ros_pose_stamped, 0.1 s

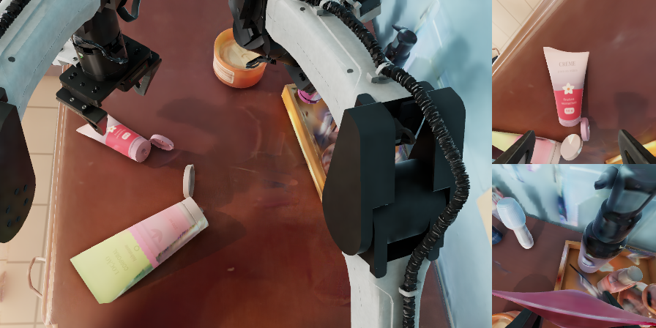R 485 -235 142, 30 -72 -63, -93 -37 -3, 55. L 437 58 80, -5 -14 -99, 78 -62 4, 79. Camera 7 6 699, 48 -17 -86, -8 -99 15
right_pose: {position: {x: 0.4851, y: -0.2354, z: 0.1418}, orientation: {x: 0.743, y: -0.513, z: 0.363, w: 0.231}}
right_gripper: {position: 0.0546}
left_pose: {position: {x: 0.4369, y: 0.0581, z: 0.0800}, orientation: {x: 0.900, y: 0.430, z: -0.054, w: 0.050}}
left_gripper: {position: 0.0795}

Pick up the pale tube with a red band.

right_pose: {position: {x: 0.4973, y: -0.2497, z: 0.1266}, orientation: {x: 0.737, y: -0.507, z: 0.372, w: 0.249}}
right_gripper: {position: 0.0470}
left_pose: {position: {x: 0.4353, y: 0.0666, z: 0.0801}, orientation: {x: 0.901, y: 0.431, z: -0.044, w: 0.027}}
left_gripper: {position: 0.0791}
